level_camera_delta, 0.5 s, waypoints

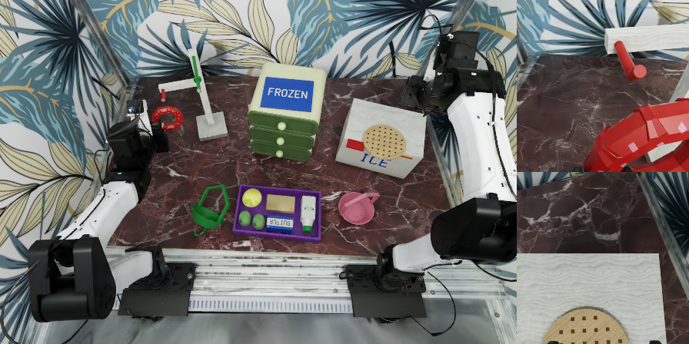R 387 556 510, 19 77 60, 95 1 -32, 50. L -307 647 507, -3 35 93, 100 -2 4, 19. Camera 844, -2 88 48, 100 2 0

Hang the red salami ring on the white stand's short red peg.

R500500500500500500501 L501474506512503503489
